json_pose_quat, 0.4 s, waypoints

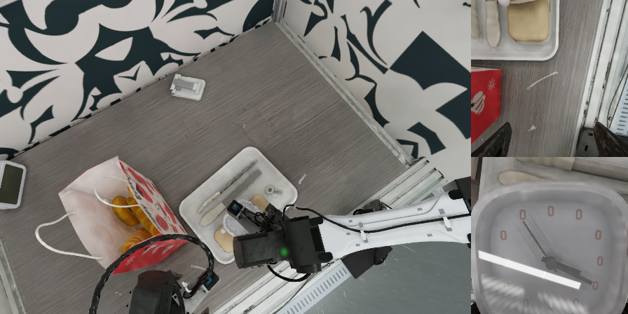R 152 -56 78, 29 13 -95, 34 -94 -2, 85. L 120 144 133, 4 -33 -94, -99 -16 1, 86. Camera 157 0 756, 27 -17 -95, -55 -83 0
{"right": {"position": [0.152, -0.056, 0.078], "rotation": [0.039, -0.973, -0.168, -0.156], "gripper": 0.085}, "left": {"position": [0.120, 0.144, 0.133], "rotation": [0.113, 0.753, -0.636, 0.125], "gripper": 0.086}}

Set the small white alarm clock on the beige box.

{"right": {"position": [0.150, -0.063, 0.072], "rotation": [0.027, -0.971, -0.170, -0.165], "gripper": 0.092}, "left": {"gripper": 0.087}}
